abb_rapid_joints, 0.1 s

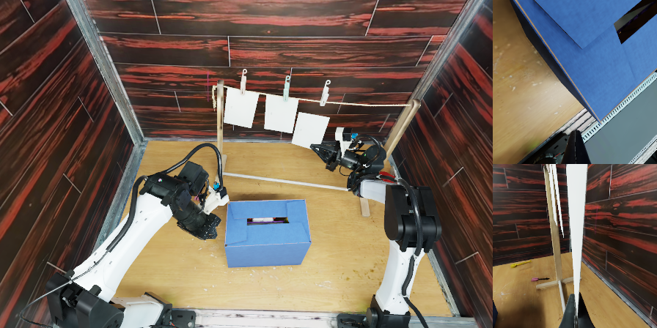R joints 1 122 73 67 -68 19, 498 -159 248, 37 92 12, 93 -36 -5, 2. L joints -23 76 75 -81 22 5, 191 153 211, -4 -40 -92, -49 -79 36, 0. Camera -101 53 893, 63 2 -78, 3 -100 0
T_ROB_R: MoveAbsJ [1.3,121.6,72.9,67.4,-68.3,19.3], vmax, fine, tool0;
T_ROB_R: g_MoveTo 1.8;
T_ROB_L: MoveAbsJ [-22.8,76.0,74.7,-80.6,22.5,4.6], vmax, fine, tool0;
T_ROB_L: g_MoveTo 0.0;

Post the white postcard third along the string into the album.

T_ROB_R: MoveAbsJ [0.3,114.0,67.0,49.4,-67.2,8.2], vmax, fine, tool0;
T_ROB_R: g_MoveTo 0.0;
T_ROB_L: MoveAbsJ [-23.2,75.6,76.9,-81.1,23.2,9.2], vmax, fine, tool0;
T_ROB_L: g_MoveTo 13.8;
